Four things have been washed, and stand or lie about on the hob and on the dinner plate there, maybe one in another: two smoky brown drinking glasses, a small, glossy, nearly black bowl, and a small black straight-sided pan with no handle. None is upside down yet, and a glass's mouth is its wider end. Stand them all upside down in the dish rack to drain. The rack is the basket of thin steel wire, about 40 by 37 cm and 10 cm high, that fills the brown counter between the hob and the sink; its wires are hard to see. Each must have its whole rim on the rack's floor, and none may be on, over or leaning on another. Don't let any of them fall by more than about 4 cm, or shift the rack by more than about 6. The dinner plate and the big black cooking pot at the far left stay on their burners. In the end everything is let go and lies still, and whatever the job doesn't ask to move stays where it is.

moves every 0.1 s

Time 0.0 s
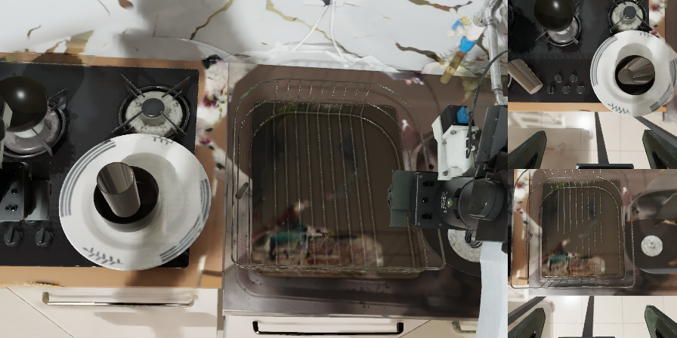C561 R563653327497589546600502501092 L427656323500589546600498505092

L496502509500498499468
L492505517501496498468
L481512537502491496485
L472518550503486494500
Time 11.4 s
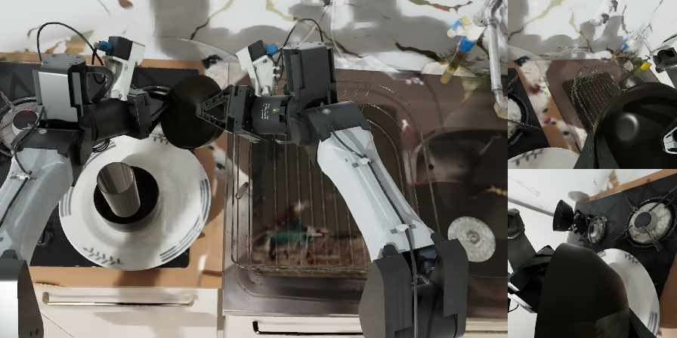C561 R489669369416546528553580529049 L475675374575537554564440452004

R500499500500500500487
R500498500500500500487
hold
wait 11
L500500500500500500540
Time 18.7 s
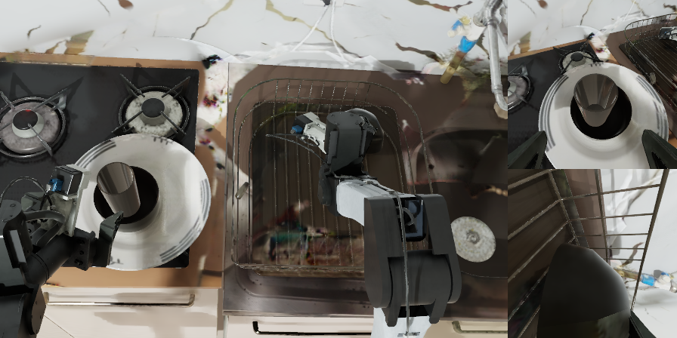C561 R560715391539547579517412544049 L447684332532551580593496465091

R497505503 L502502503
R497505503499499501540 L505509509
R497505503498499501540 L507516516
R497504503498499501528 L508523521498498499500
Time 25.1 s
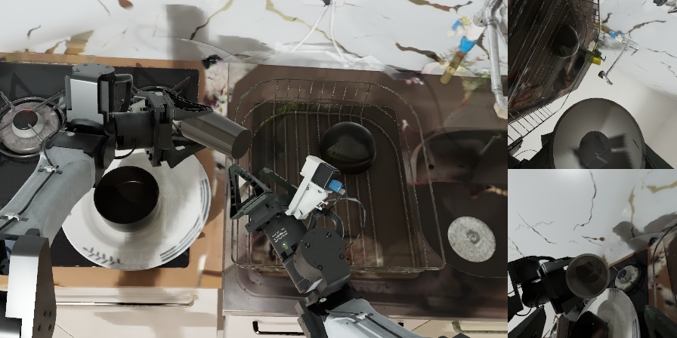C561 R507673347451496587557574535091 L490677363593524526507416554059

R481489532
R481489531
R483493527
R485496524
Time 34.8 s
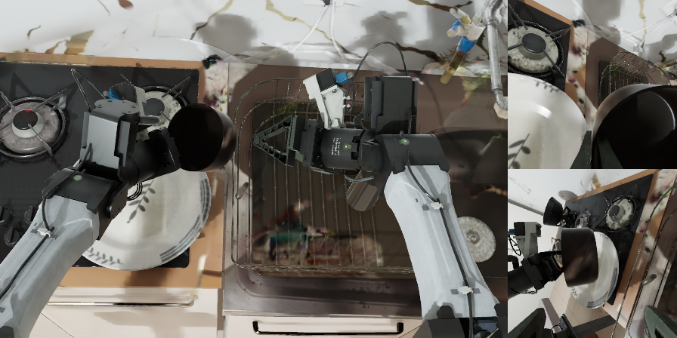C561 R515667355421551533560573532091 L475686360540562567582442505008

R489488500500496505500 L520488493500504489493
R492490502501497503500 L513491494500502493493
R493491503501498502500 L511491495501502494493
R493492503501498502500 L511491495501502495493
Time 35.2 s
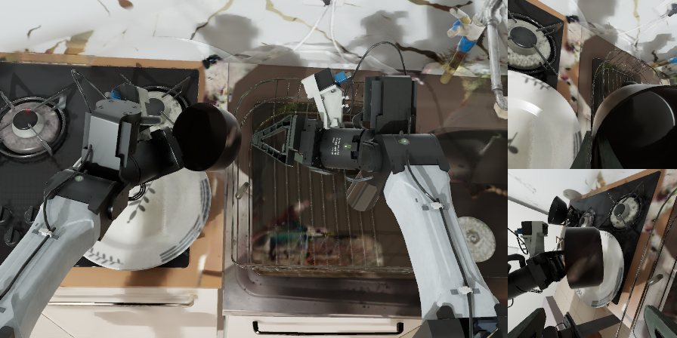C561 R513666354418548532557575532091 L478685359545561566578438505008

R494492503501498502500 L511491495502503495493
R495494502 L509491496502502496493
R497497501 L505492497501501498493
R498499500 L502492498
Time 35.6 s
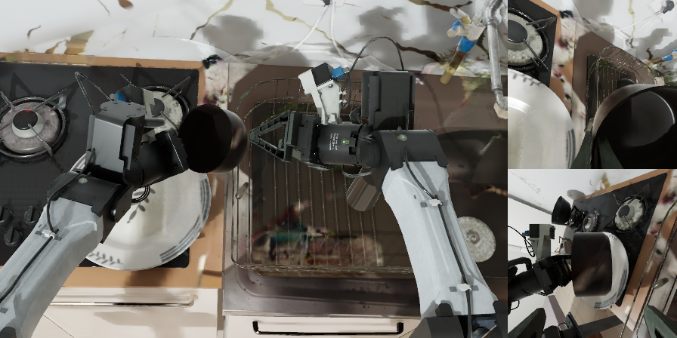C561 R512664355417547531556576534091 L481685359548559565576435503007

L500492499
L500494499
L500496500
hold
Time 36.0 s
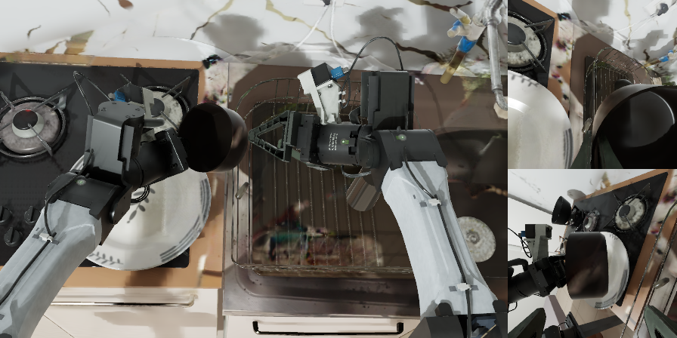C561 R512664355417547531555576533091 L481683358548558565576435503007

hold
L499499502
L499499502
R495502501501500499500 L500498502
R490503502501500497500 L499498502
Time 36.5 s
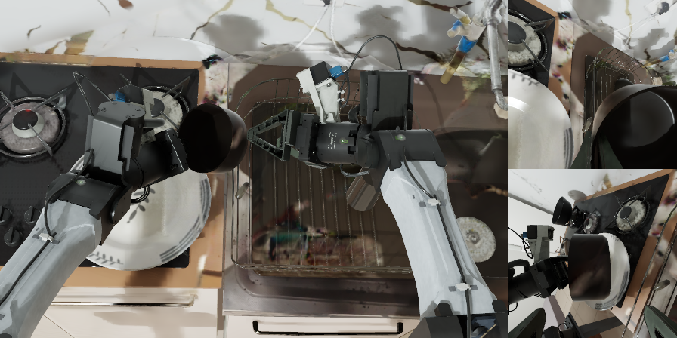C561 R511664355417546531555576535091 L481683358548559565576435503007

R481509504501500496500 L500498502
R476514507501502494500 L500498502
R478518509499503495500 L500498502
R482523509497504495500 L500498502
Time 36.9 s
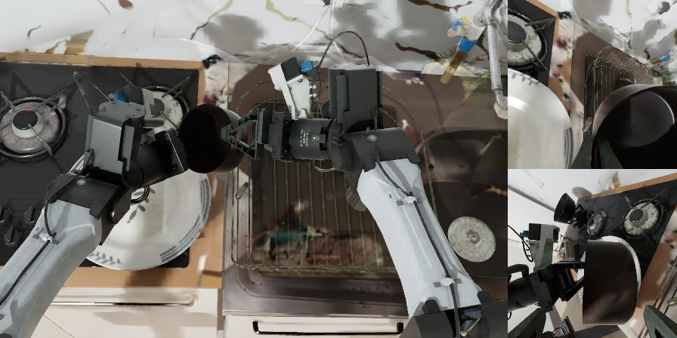C561 R502664356417546530555573541091 L481683358548559565576435503007

R489523508496505496500 L500498502
R493522506496505496500 L500498502
R499519503495504496500 L500498502
R503519501495504496500
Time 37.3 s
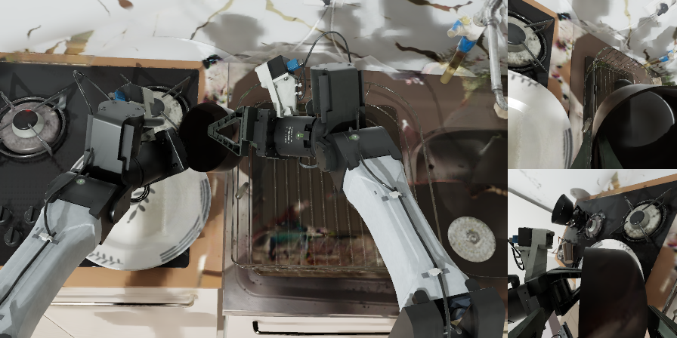C561 R497666359417547531556572540091 L481683358548558565576435503007

R504517501496503497500
R504514499497503497500
R504514499497503497460
R504514499497503497460
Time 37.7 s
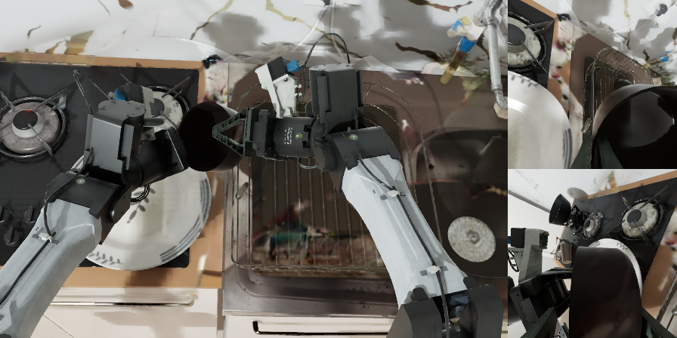C561 R498668359419549532558572538062 L481682358548558566576435503007

R504512499497502498465
R501505497498500499483 L499502500
R501504498499500499485 L500502500
R501504498499500500485 L499502500
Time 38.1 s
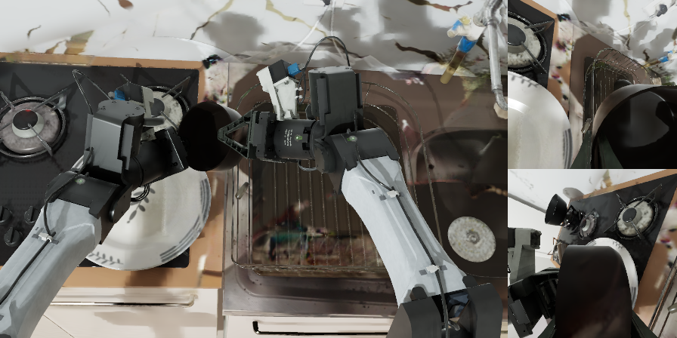C561 R498669359419550532559572536051 L481682358548558565576435503007

R501504498499500500485 L499502500
R501503498
R501502499
R501501499
R501501499
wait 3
L500500500501500500540
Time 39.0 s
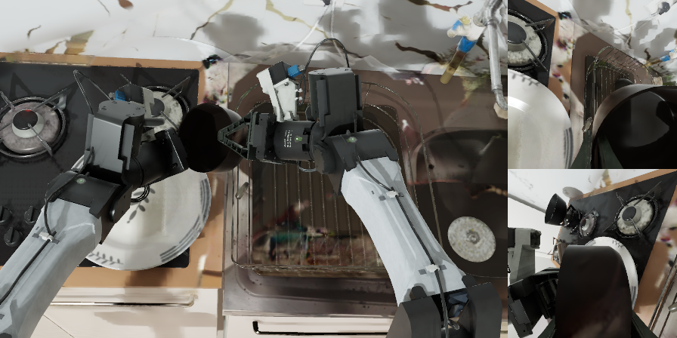C561 R498671359420550532559573535051 L481682359548558566576435502015

L500500500501500500540
R500497500 L499504497498500500538
R497485505505499502490 L498508495496500501514
R497484504505498502490 L498508495497500501506
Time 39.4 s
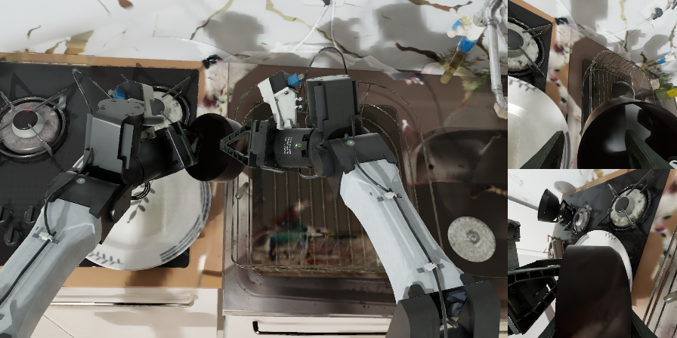C561 R499675357421553530561573531051 L481682359548557567575434501059

R497484504505498502490 L499505497
R497484504505499502490 L499505497
R497487503504499502490 L499505497
R498492501 L496500493
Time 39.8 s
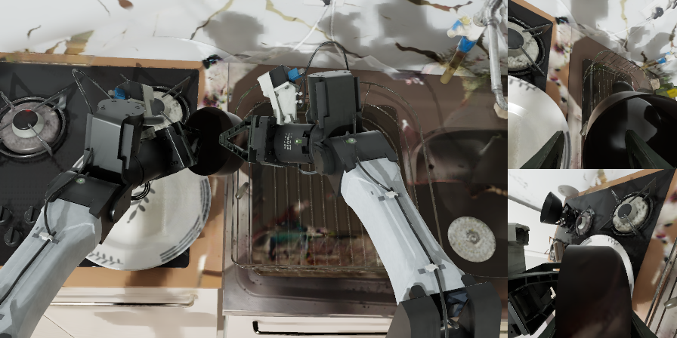C561 R499672359421552532561572534051 L481682359548557567575434501059

R498494499 L492496488
R504493501502499501490 L481490481
R510492504502499500490 L471486476
R525489510509497496490 L452493479499499502533
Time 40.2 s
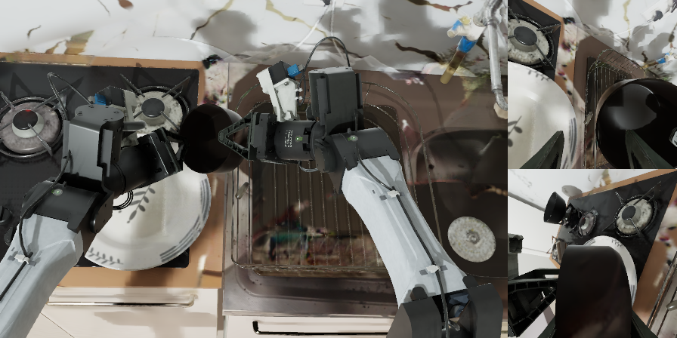C561 R499669359420551531559571537051 L473677353546558567575434505068

R539488516516496492490 L442501484499499503533
R544495519524494486490 L433511492497497505515
R540504517529492482490 L431517497495497506500
R532513513531489479490 L431517502494495508500
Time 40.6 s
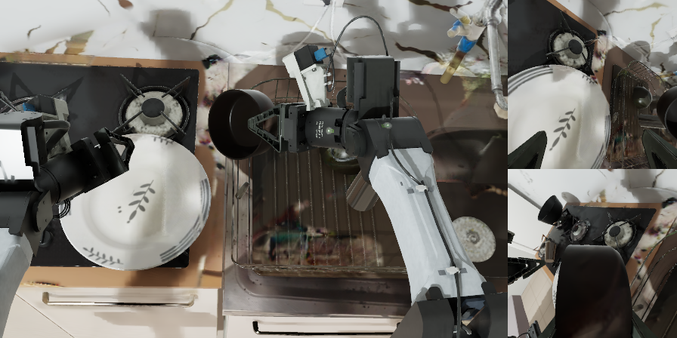C561 R510664362423551538563557553051 L452679349538563568576438516091

R529518511532490476490 L430515508493494509500
R527523510532491474490 L428512513492493511500
R527529506529492472490 L425511514491491512500
R527528503529492471490 L423515513488490514500
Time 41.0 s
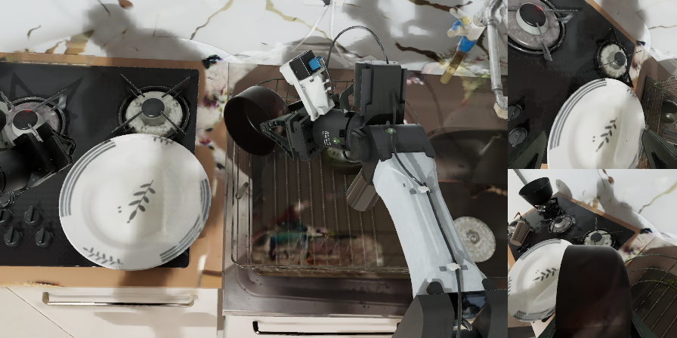C561 R515669366429553547563516576051 L425685351523576561578448536091

R527522502530492471490 L420519511485489515500
R526521501530493470490 L418523507482488516500
R525523500529493469490 L416526504480488517500
R525526500527494468490 L415530499477489518500
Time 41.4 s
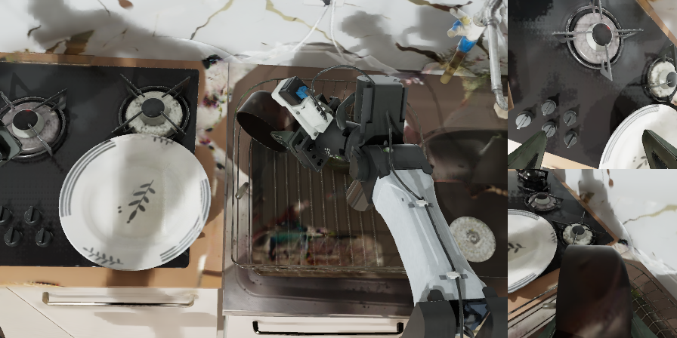C561 R518673366437554556554479581051 L404690352507587548576464554091

R524529499526494468490 L415532495475489519500
R524530497525495467490 L417535490474490519500
R523530496525495466490 L419536487472491519500
R524530495524496465490 L434530487476494516500
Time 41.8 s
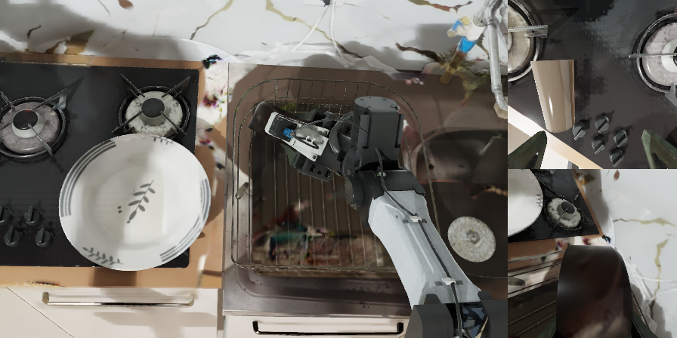C561 R522682367448552568532438572051 L378702350488597519572495570091

R522531493523496464490 L448524489481496514500
R521535490522497464490 L468514492488499510500
R519539489522497463490 L480507496494500507500
R518544486518499466490 L487505497496500504500
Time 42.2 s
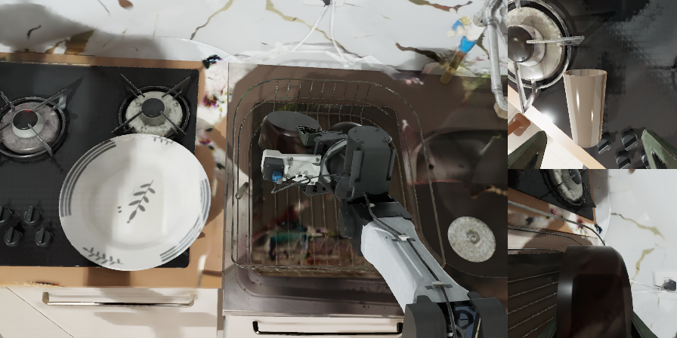C561 R525692365459546578503415552051 L370705348479597508570509571091

R518549485514500469490 L490505498497500502500
R517542487507502477490 L491505499497500502500
R515538489501504484490 L491507499497500502500
R512530491498505490490 L493507498
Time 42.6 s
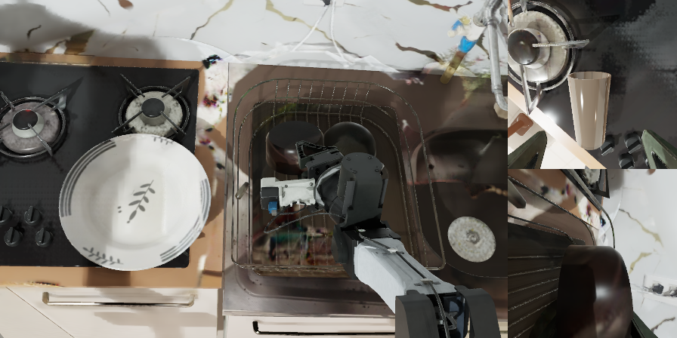C561 R528699363464543583484410540051 L368705348478597507570511571091

R510523492497505494490 L496506498
R509521493496505496490 L498502500
R508520493496505496490
R508520493496505497490
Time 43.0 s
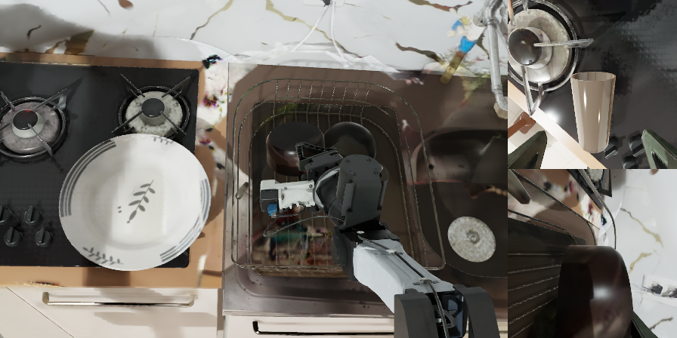C561 R528700363466543583482410539051 L367706347477597505570513571091

R508520493496505497490
R507517494496504498490
R505509497497503499490
R503503499
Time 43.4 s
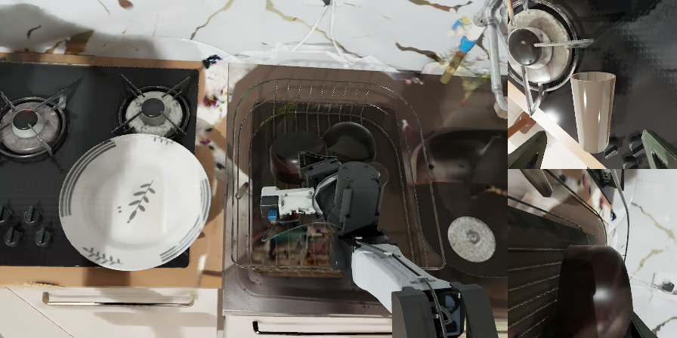C561 R530705361470547583481412543051 L367706347477597505570513571091

hold
hold
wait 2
R499505499 L498505501
R497509499501500501490 L496511502
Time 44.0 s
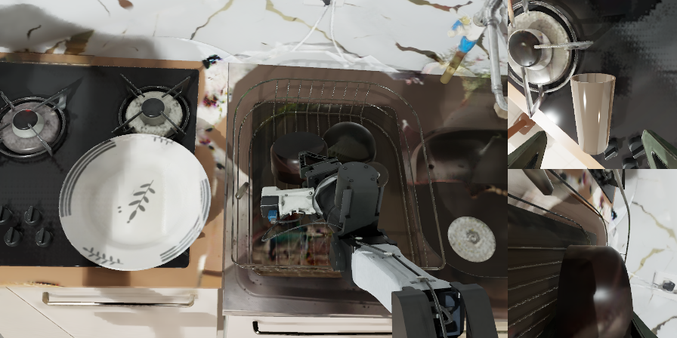C561 R530706361470547583481412543051 L367707348476597506569512571091

R496517499 L493522502501500500500
R495523499501500501490 L492533500
R497524498 L494540494498500498500
R499521498 L497544491496501496500
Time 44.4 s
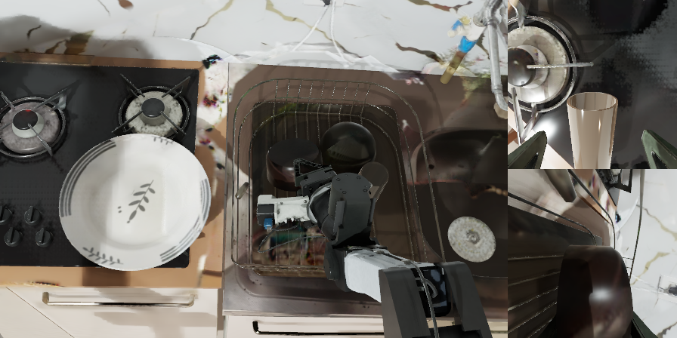C561 R528713361469545584481411541051 L362714351473596510569511572091

R500513499 L499540491496501496500
R500506500 L500534492496501496500
R499503500 L503525493497501497500
R499503500 L505519493497501497500
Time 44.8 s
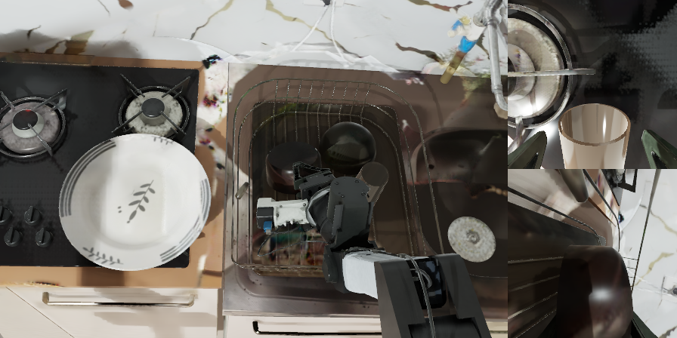C561 R528714361469545584481411541051 L361722351474596509569512571091

R500503500499500501540 L506513492497500497500
R500504500499500501540 L506511492498500497500
R500506500497500500527 L505511492498500497460
R500507500497501500500 L506510492497500497460
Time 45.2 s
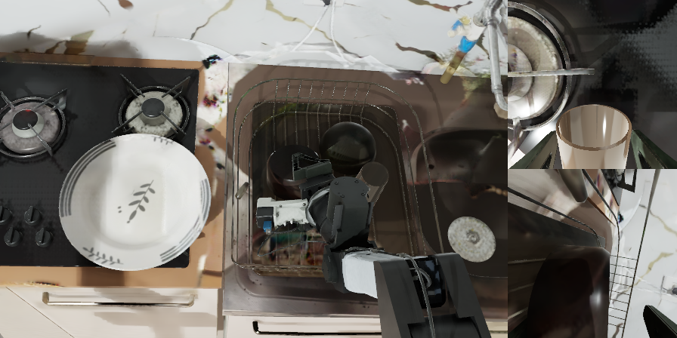C561 R528714361469545584481411541091 L361722351474596509569512571065

R500508500495501499500 L506509492498500497474
R500508500493501498500 L505509493498500497484
R501507498490500497500 L506509493498500497485
R502499499491500496500 L505509493498500497484
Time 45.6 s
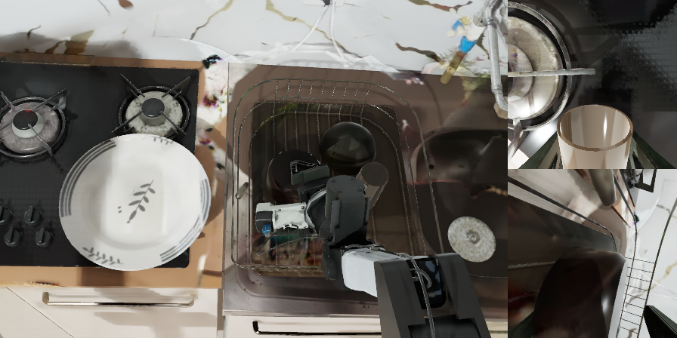C561 R528719358470555578479416551091 L361722351474596509569512571061

R505496494491500495500 L506503493498500497490
R507496488491500495500 L506497492498500497490
R508489485494500495500 L512480488498500496490
R510481484497500496500 L518463484499500497490
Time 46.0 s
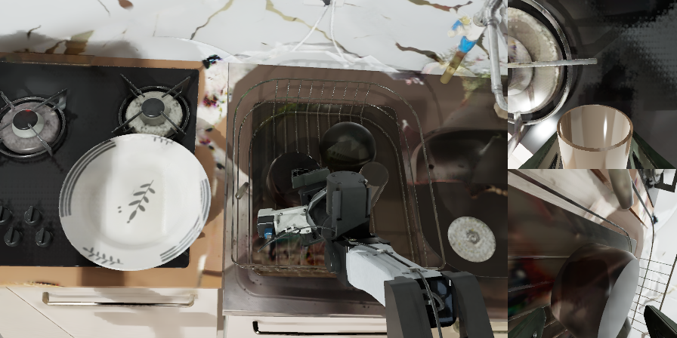C561 R529719354472565571477424561091 L362722350475597507569513571061

R508464488 L532446483503500496490
R506452491503499500500 L541430487509500498490
R491444498504496507500 L554424495514499496490
R476438505505493513500 L566428505517499493490
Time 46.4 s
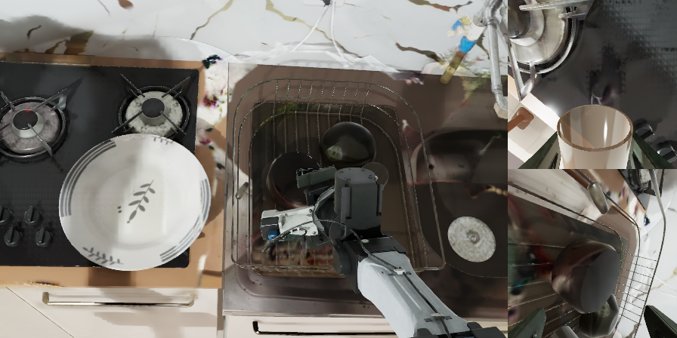C561 R530707349471566569476425562091 L374707341482598506570509570061

R456437505503489522500 L576443515517499488490
R441438500500485529500 L581456519516498483490
R432437492497481533500 L583465523515497479490
R432436485494479534500 L585467525514496477490
